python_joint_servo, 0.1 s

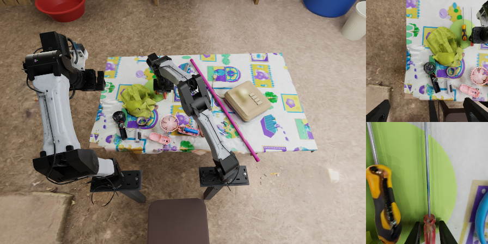R joints 31 147 128 -63 5 30, 459 22 11, 16 -1 -99, -1 -100 1, 25. L joints 12 76 97 -83 6 11, 278 270 312, 47 -1 -88, -1 -100 1, 95. Camera -190 -35 885, 47 -3 -88, -5 -100 1
right.servo_j([0.537, 2.558, 2.226, -1.105, 0.087, 0.527])
right.gripper.move(0.025)
left.servo_j([0.215, 1.335, 1.685, -1.443, 0.111, 0.184])
left.gripper.move(0.095)

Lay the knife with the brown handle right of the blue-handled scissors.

right.servo_j([0.543, 2.554, 2.251, -1.145, 0.089, 0.532])
right.gripper.move(0.026)
